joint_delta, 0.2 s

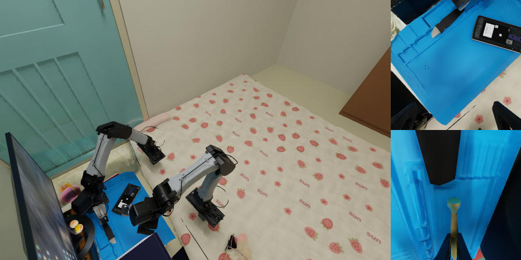R joints 24 120 84 -40 15 -64, 421 -109 19, 31 -13 -94, 95 -4 32, 9. L joints -11 70 56 -51 17 31, 268 150 151, 34 -35 -87, -71 -70 0, 94. Camera 283 483 997, -46 -49 -74, -73 68 0

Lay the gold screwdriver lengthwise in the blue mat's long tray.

R501504499516495502515 L500500500500500500501
